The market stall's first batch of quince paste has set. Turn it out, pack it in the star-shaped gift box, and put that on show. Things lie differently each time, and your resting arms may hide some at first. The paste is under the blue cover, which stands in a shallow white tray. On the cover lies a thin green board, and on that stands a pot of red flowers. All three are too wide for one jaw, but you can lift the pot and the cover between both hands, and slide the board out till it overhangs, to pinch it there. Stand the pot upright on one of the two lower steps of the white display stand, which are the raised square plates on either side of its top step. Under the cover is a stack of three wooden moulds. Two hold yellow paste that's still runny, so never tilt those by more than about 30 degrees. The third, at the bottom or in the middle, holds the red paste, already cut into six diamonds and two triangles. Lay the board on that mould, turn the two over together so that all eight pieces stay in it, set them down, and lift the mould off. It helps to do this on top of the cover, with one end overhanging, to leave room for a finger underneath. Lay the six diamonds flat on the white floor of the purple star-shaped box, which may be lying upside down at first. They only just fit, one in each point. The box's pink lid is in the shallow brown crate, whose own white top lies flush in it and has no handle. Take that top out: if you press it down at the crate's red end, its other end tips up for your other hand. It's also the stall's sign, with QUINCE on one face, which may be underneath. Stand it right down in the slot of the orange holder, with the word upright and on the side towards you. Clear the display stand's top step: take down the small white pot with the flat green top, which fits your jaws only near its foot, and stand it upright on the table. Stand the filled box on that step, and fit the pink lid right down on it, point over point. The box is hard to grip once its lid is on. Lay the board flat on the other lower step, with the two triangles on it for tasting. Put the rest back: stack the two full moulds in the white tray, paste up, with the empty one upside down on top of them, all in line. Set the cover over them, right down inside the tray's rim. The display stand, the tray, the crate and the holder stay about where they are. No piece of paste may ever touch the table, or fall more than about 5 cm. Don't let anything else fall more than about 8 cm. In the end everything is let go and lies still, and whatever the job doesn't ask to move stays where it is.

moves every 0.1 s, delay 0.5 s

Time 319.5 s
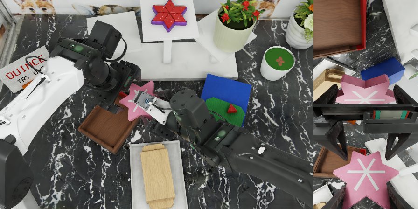C563 R489673331439552560550467580065 L476677341539591514548467581085

hold
R503498497 L494488499
R506496495 L488476497
R510494493 L486469494
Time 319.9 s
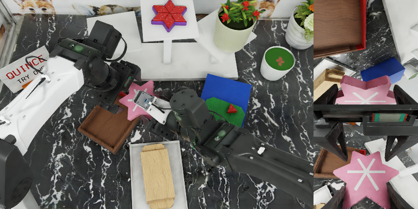C563 R489673332439552560550466580065 L476677341539591514548467581085

R513492491 L484467492
R526491492498504498490 L485475486
R536492494495508497490 L487480483
R543488498494512497490 L489484483
R546485500493515499490 L491489484
R543484500492516500490 L492494485
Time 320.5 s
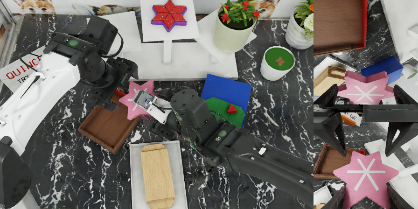C563 R489671331438550560550466580065 L473672341538591513547468582085

R531476505493515504490 L496495486502501499500
R520468511494515507490 L499495487503500499500
R512463514495514510490 L501493488504500499500
R508466521495514511490 L514491492509499499500
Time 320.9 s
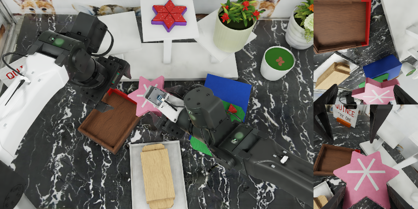C563 R497664331441550564555466577065 L470667337538591514547468582085

R506472527494514512490 L526491493513498499500
R504480530494513511490 L532492494515496499500
R504489534492513511490 L535491496518494498500
R505492537492513511490 L535491498520491497500
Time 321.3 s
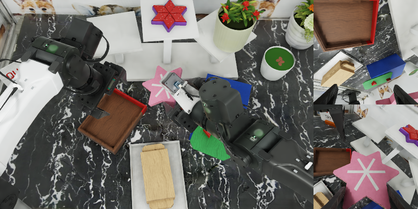C563 R505653334448548570568473569065 L467667333538591513548468582085

R506492538492513511490 L534492499520491496500
R507496538492511510490 L535492497522490494460
R508501537493510509490 L534493497524489492460
R507504530493508507490 L528492499522489492468
